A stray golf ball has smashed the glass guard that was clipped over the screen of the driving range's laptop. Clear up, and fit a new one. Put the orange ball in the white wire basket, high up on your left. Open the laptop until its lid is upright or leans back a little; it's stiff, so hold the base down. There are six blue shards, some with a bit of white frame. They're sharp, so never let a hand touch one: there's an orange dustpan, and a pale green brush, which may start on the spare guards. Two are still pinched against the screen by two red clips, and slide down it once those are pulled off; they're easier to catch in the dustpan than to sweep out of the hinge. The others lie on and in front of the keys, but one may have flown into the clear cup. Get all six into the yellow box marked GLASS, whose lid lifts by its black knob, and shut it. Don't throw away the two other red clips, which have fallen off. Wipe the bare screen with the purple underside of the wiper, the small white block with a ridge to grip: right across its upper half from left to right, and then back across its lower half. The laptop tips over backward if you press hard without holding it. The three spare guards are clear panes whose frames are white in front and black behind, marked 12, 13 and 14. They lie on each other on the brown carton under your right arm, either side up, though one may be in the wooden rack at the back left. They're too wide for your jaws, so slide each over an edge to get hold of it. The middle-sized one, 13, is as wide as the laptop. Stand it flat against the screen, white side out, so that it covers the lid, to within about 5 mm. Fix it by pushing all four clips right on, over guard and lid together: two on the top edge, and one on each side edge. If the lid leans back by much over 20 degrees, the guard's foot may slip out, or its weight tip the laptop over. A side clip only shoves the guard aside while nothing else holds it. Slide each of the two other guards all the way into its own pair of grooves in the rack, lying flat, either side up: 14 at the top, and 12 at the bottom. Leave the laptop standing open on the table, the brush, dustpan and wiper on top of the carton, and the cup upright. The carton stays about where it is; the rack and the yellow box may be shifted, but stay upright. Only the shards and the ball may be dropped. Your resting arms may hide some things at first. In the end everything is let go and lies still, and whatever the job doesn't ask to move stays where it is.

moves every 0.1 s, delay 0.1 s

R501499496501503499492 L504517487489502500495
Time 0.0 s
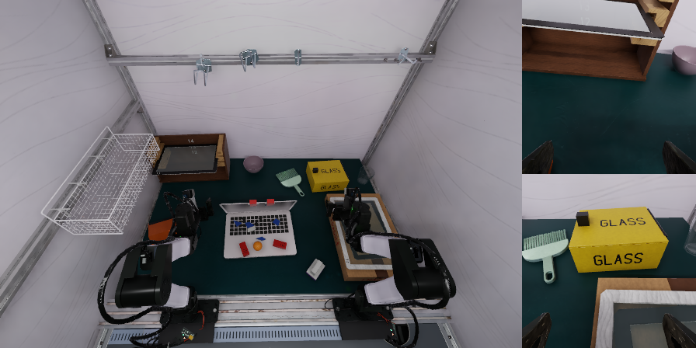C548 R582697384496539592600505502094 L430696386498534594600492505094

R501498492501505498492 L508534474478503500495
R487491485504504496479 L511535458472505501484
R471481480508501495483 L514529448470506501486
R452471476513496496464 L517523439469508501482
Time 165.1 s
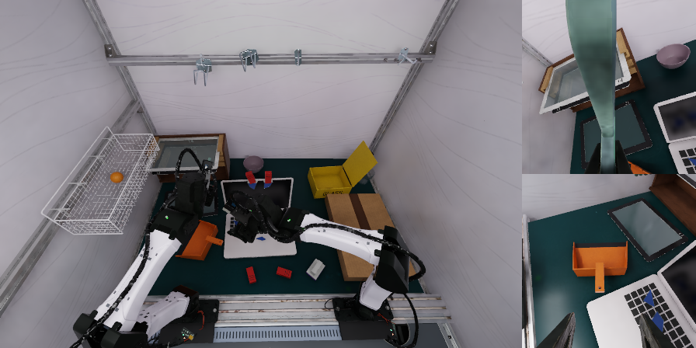C548 R471673339426562527535501594054 L445639375488542590592539494011

R454557503500497504500 L496485522495490483490
R463557502500498501500 L498493517495493488490
R476545502500499500500 L499504507495496493490
R485534503500500499500 L499509503495498496490
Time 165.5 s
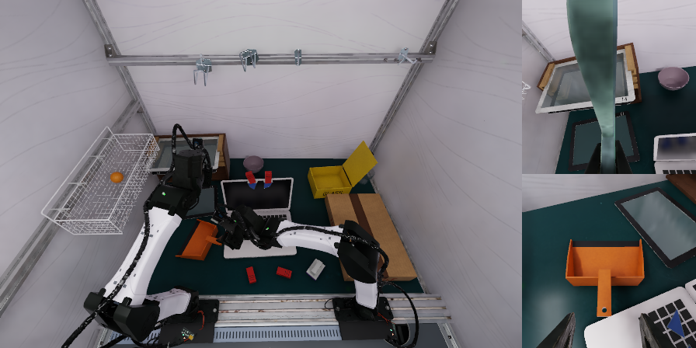C548 R461691340427563524532501595054 L444632382486544589597526502011

R490518502 L499510501495499497490
R492511501 L499509501496499498490
R493508500 L500508502497499499490
R494509500 L500507502497499499490
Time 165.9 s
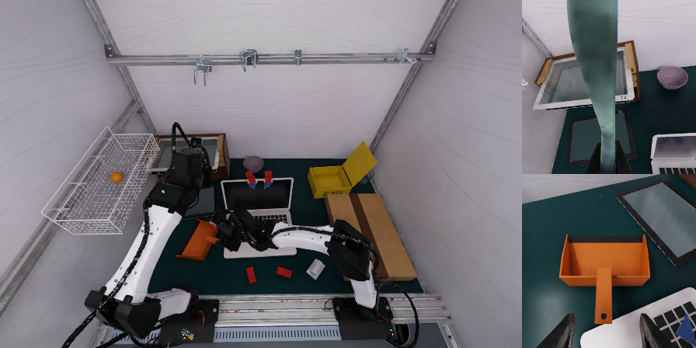C548 R460693340426563524532501595054 L443633381486546588597524502011

R495510499 L500506502
R495511499 L500504502
R496510499
R498507499
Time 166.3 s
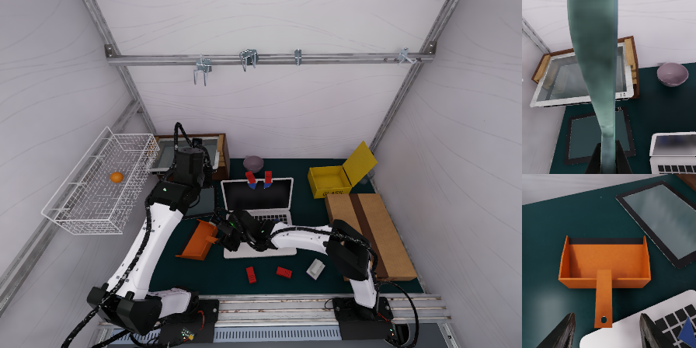C548 R459695340426563524532501595054 L444634382486548587597524502011

R499502499
hold
hold
hold
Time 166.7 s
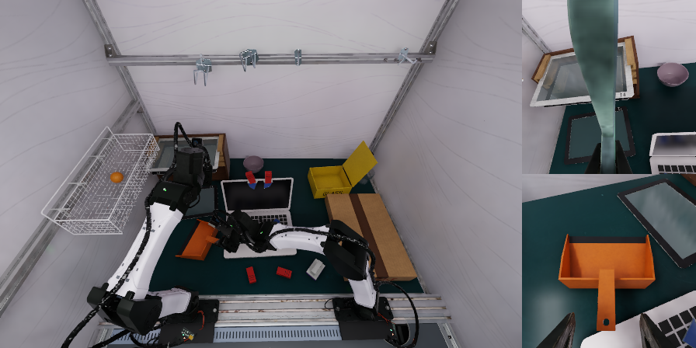C548 R458695340426563524532501595054 L444634382486548587597524503011

hold
R496502504501501501500
R492504507503502502500
R488513508502502501500
R487518506
R488519505
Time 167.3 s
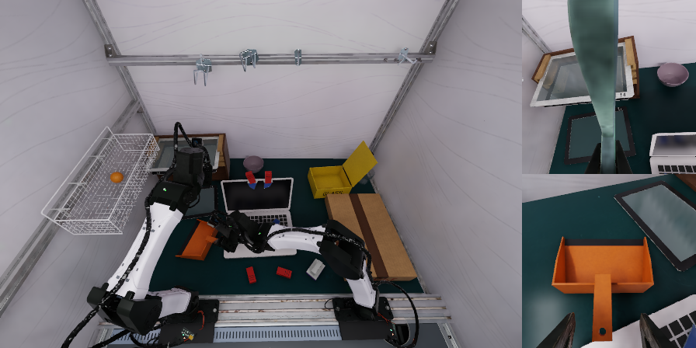C548 R456699342426562527533500594054 L444634382486548587597524503011

R492513503
R493508502
R493505502
R492505502
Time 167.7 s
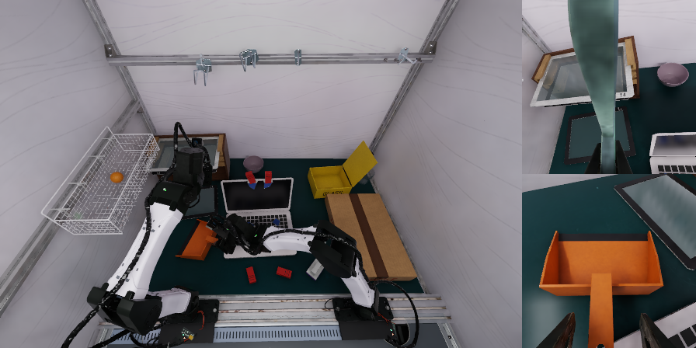C548 R454703342427562527534499594054 L444634382486548587597524503011

R493508501500500500500
R495507501
R496507500
R496507500499499500500
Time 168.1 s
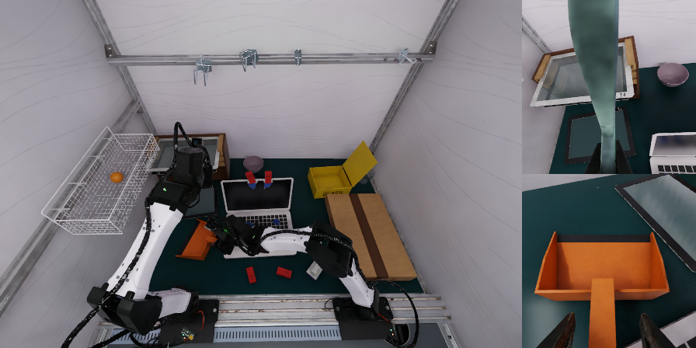C548 R452706343427562527534499594054 L444634382486548587597524503011

R496506500
R497505500
R498502500
R499501500
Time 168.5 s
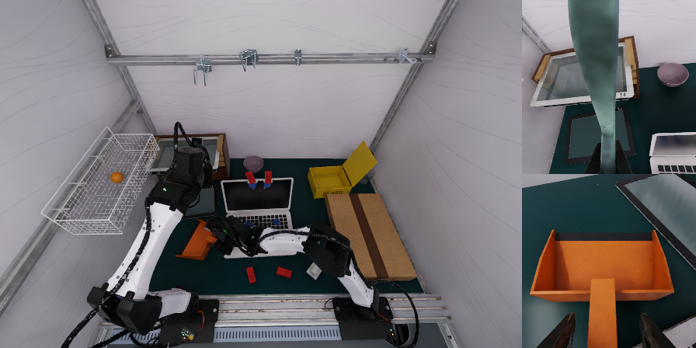C548 R452707343427563527534499594054 L444634382486548587597524503011

hold
R499501500500499500460
R499501500500499500460
R499501499500499500464
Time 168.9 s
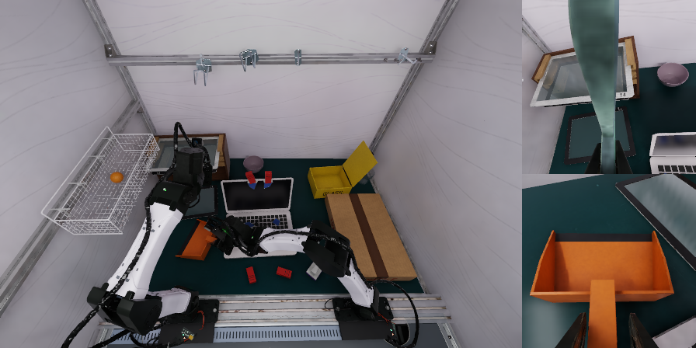C548 R452707343426562526533500594021 L444634382486548587597524503011

R500502500500500499479
R501501500500500499480
R501501500500500499480
hold
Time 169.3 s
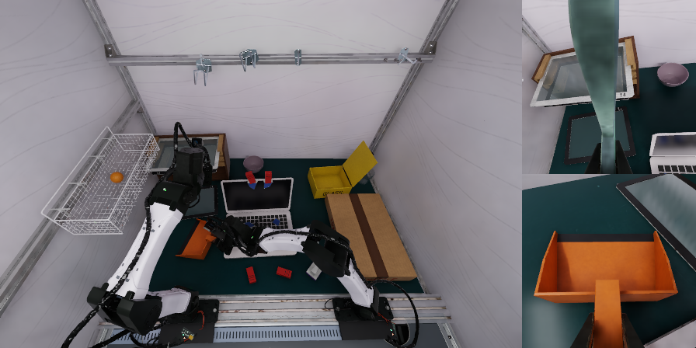C548 R451707343426562526533499594021 L444634382486548587597524503011

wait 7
R505498498498500497490
R508494497497500495490
R514487494497500495490
R519481491497500495490
R529474485498498495490
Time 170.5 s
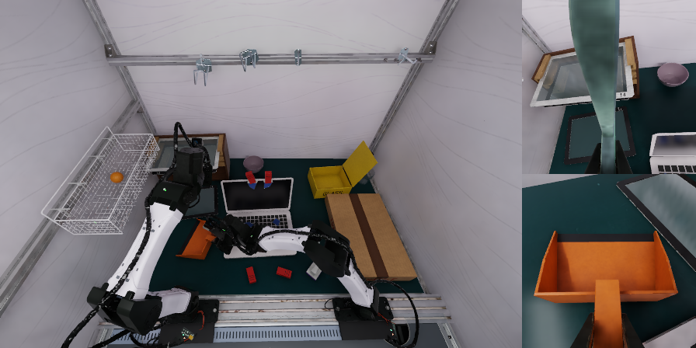C548 R452705342428565525533499594021 L444634382486548587597524503011

R535467480498496497490
R529468482499496499490
R528466481499492502490 L500501500
R528465480500489503490 L500502500501499501490
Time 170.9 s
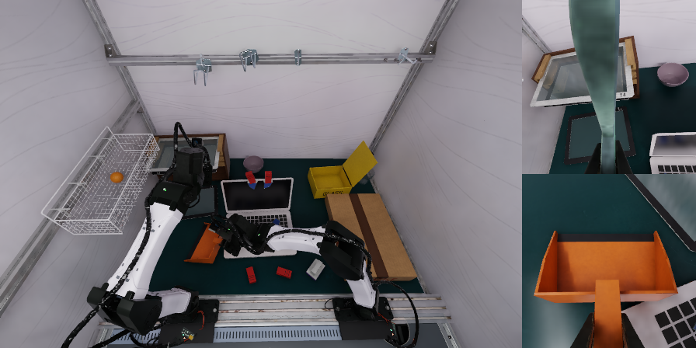C548 R462700337433571522531500595021 L444634382486548587597524503011

R527468481500488503490 L500503500
R531466487501487504490 L499506498501497500490
R535467495502487504490 L498511495500496500490
R543471497502486503490 L497515493500496500490
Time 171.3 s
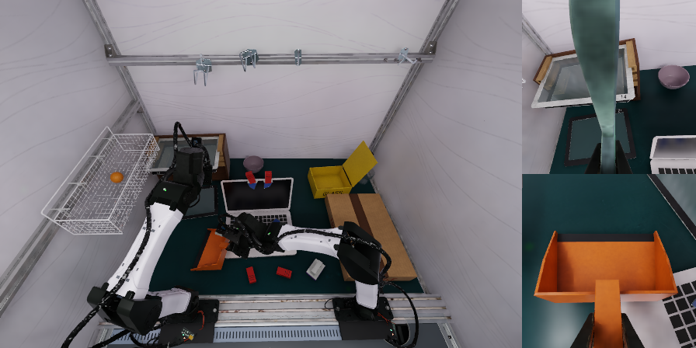C548 R472696332433573513521502598021 L443635382484547587597524504011

R530475497502489504490 L498511493500496499490
R529475494501487504490 L501512487501497498490
R531475493501486504490 L503516483502497498490
R540474492501484504490 L504524478501496498490
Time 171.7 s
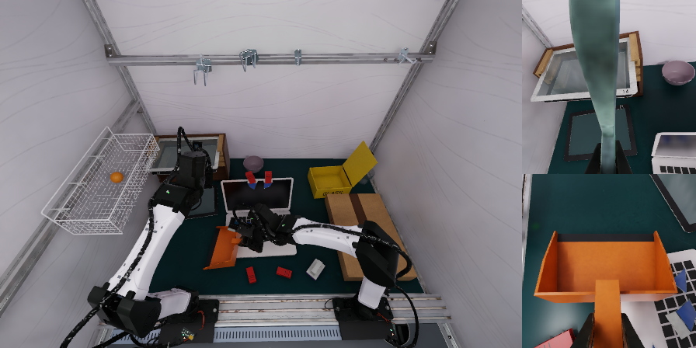C548 R483692334433574507512502599021 L443640380483548586597524506011

R544472494501485504490 L505528476501496498490
R544471495501485505490 L505529477502496498490
R542473492501485505490 L504530477502497499490
R543477489500485505490 L505531478503497499490
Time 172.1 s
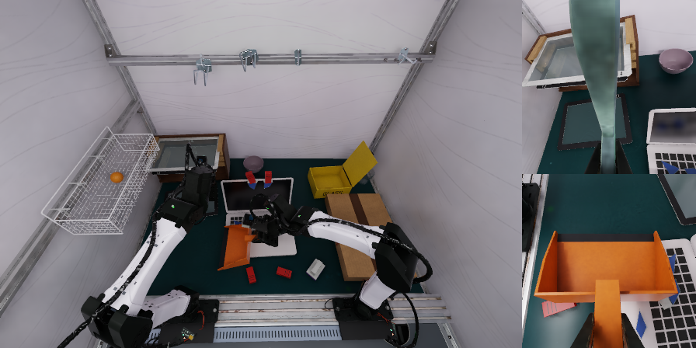C548 R497686336433574501503501600021 L446650373483550585597523506011

R545479489499485505490 L506530480504498499490
R543480488499486505490 L507530481504498498490
R543482489499488506490 L509529484504499498490
R543484488498489507490 L511530486505499497490
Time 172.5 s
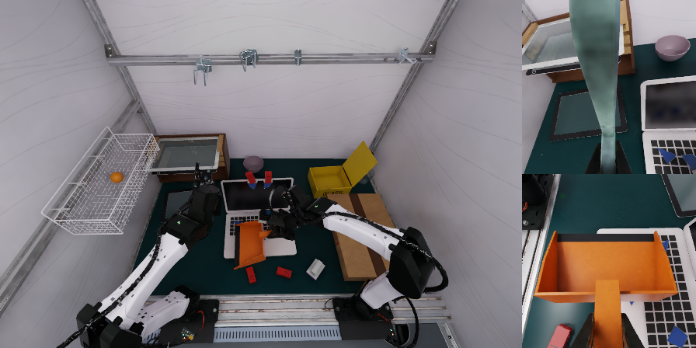C548 R511682338433574496496502600021 L449660367484549586597523505011

R541485487498490507490 L511529488505500498490
R542488488498492507490 L513531491505500498490
R542489487498493507490 L514531494505500498490
R539491486498493508490 L515529496505500497490
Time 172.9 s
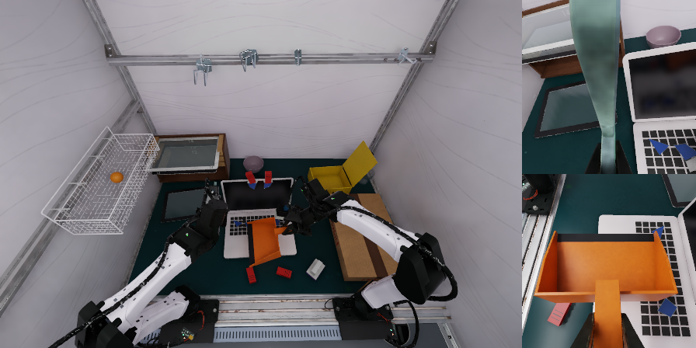C548 R525680340432573494494502600021 L455671364488547587597522501011

R539493487499495508490 L515532496503501498490
R539495487499496508490 L516536496501501500490
R537495487499497508490 L515538496500501501490
R537496490499499508490 L511534496500501501490
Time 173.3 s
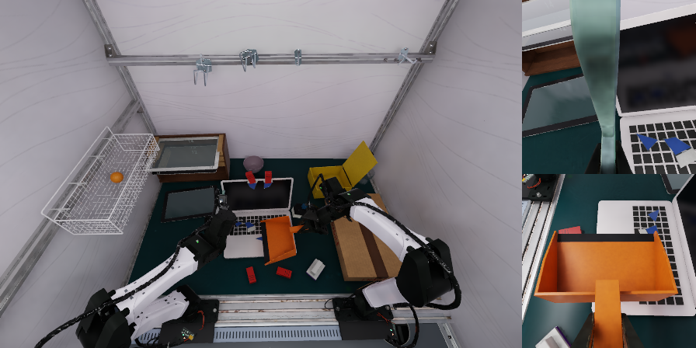C548 R540681342431572496496502600021 L461682363492547588597523497011

R536497492500500508490 L505528497
R535498492500500508490 L503522497502499500490
R533498496501500507490 L501518498
R532498499500500507490 L499516498
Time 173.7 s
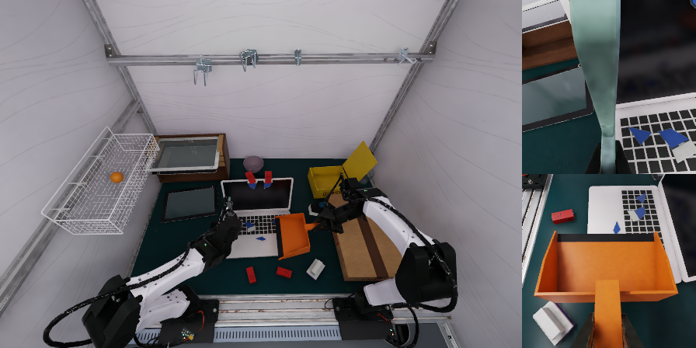C548 R554682345430571502501499600021 L463690362493548588597523495011

R531500502500501507490 L497515498
R529501509500500508490 L495517496499498501490
R527500514501500509490 L494520495498498502490
R525500518501499509490 L493521494497498502490
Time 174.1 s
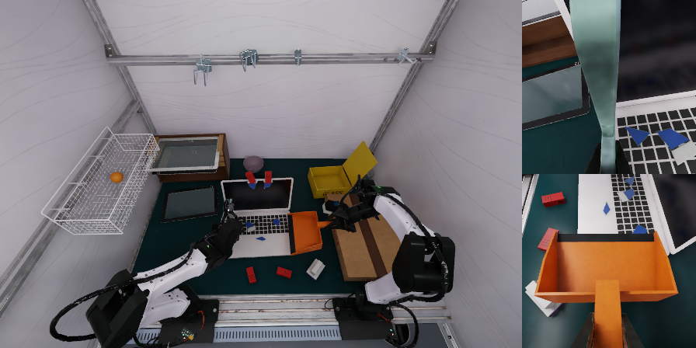C548 R566686350430571505505498600021 L464692363493547588597523496011

R514497510500499509490 L493518494497498502490
R510499511500498510490 L494514495498499502490
R509502514500498510490 L495510495
R511506519499498511490 L496509495
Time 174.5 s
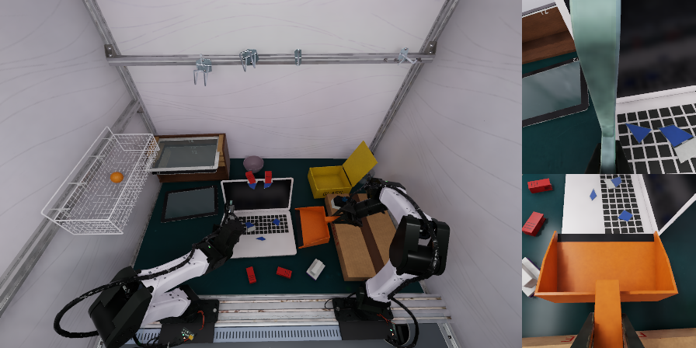C548 R574690357429570505504497600021 L464695363493548588597523496011

R506513516500497511490 L496510494
R498515510501496511490 L495510494
R491508502501496510490 L496509495
R489507500500497510490 L497505497
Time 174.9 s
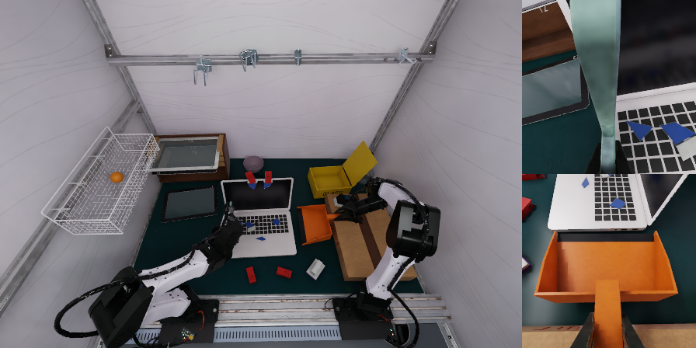C548 R578698363426567503501497600021 L463697362492549587597524495011

R488507498499497510490
R487509497497497510490
R487507495497498510490 L498500500
R487503495497499509490
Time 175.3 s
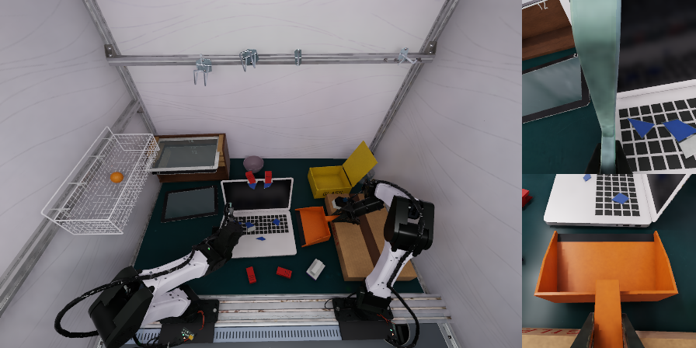C548 R578704364425566500497497600021 L462697361492549587597524496011

R487500495497500508490
R487501494495501508490
R487502493494501508490
R486502492494501507490
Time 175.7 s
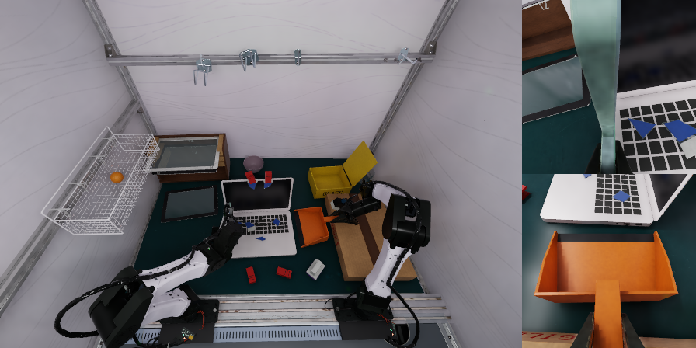C548 R577705365424565500496496600020 L462697361491549587597524496011

R485502492495500506490
R486501491495500505490
R489501491495501505490
R492500491495501505490
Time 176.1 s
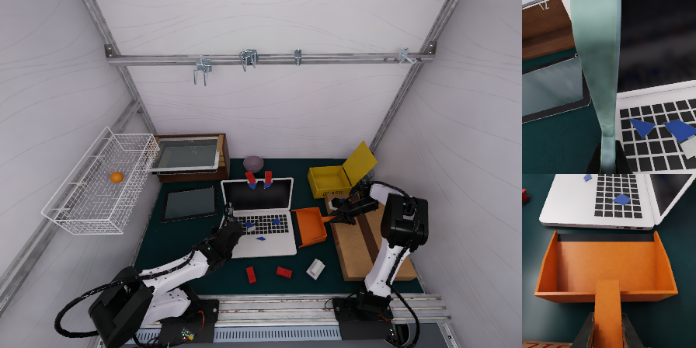C548 R575706366423564499495497600020 L462697361491549587597524496011

R493500491495501505490
R493500491496501504490
R493500491495501504490
R494499492496501504490
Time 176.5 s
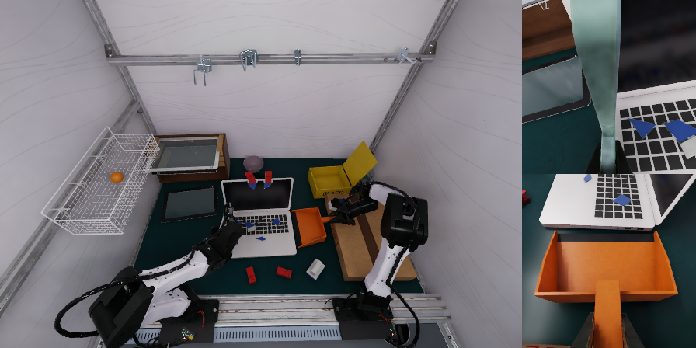C548 R574706365423563498496498600020 L462697361491549587597524496011

R495497494497501503490
R496497496498501503490
R497496497498501503490
R498496499
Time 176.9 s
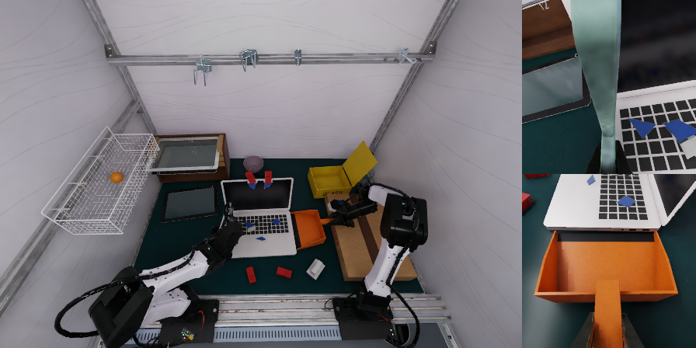C548 R573707363422562497496499600020 L462697361491549587597524496011

R499496499
R499497499
R499497499
R499497499
R499497499
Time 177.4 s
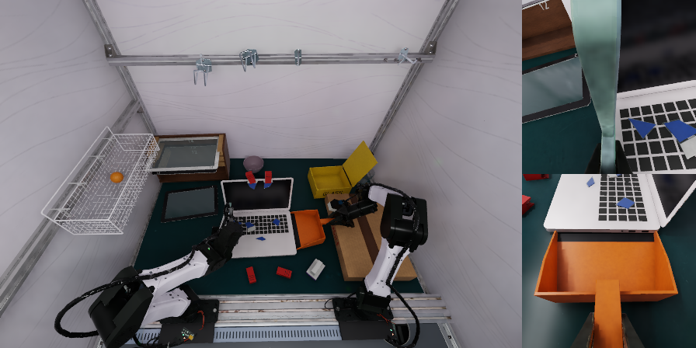C548 R573707363421562497497500600020 L462697361491549587597524496011

R499497499
R499497499
R499498500
R500498500
hold
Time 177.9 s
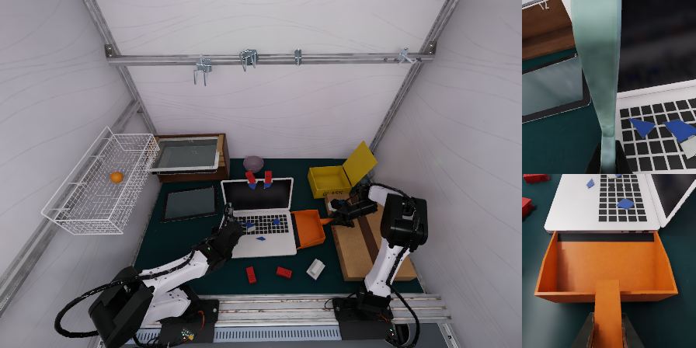C548 R573706363421561497497501600020 L462697361491549587597525496011

hold
hold
hold
hold
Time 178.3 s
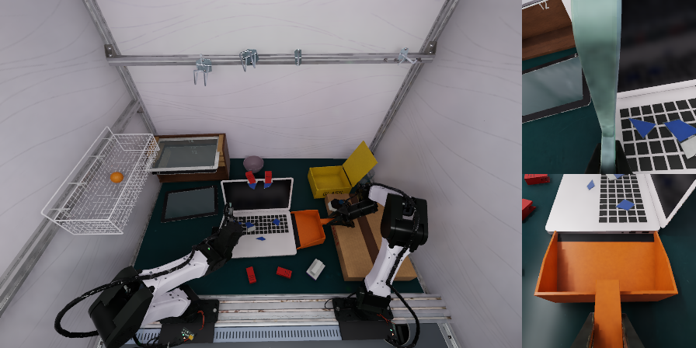C548 R573706363421561497497501600020 L462697361491549587597525496011

R499499502
R499499502502499500490
R499499502
R499499502
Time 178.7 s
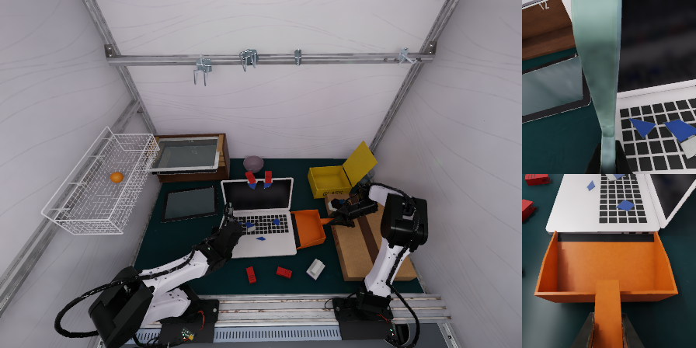C548 R573706363421561497497502600020 L462697361491549587597525496011

R499499502
R499499502
R499499502
R499499502
R499500502
R499500502
R499500502
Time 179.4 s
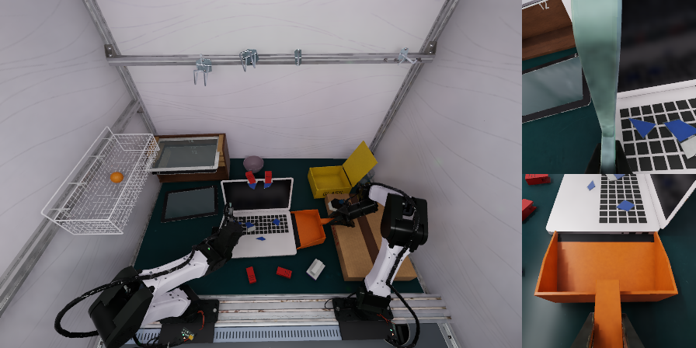C548 R573706363421561497497501600020 L462697361491549587597524496011

R499500502
R499500502
R499500502
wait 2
L506497502501499498490
L512493504503498496490
L513499503502498497490
L512504502502498497490
L509506502501497498490
L508509502499496499490
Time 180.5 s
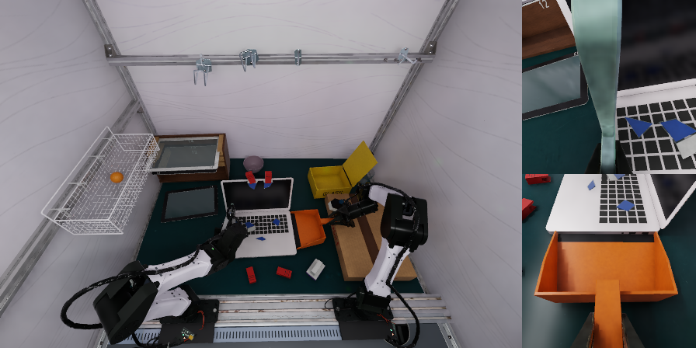C548 R573706363421561497497501600020 L464698361489548587597525499011

L519509500498497499490
L530509498497499499490
L540509495497500498490
L549508494497502495490
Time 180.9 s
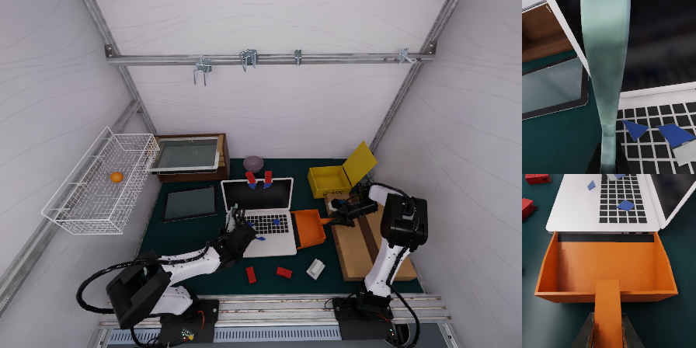C548 R573706363421561497497501600020 L469699361482546587595531503011

L552507493496502493490
L551507493496502493490
L551508493496502493490
L550508493496502494490
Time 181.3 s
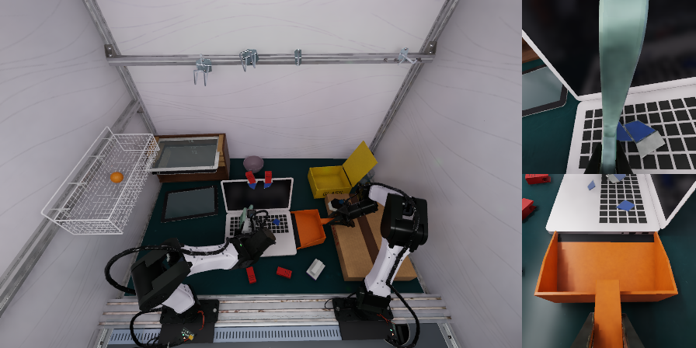C548 R573706363421561497497501600020 L484699360485545588596529501011

L549508495496502495490
L550508496495502495490
L549508497495501495490
L548509497495501496490
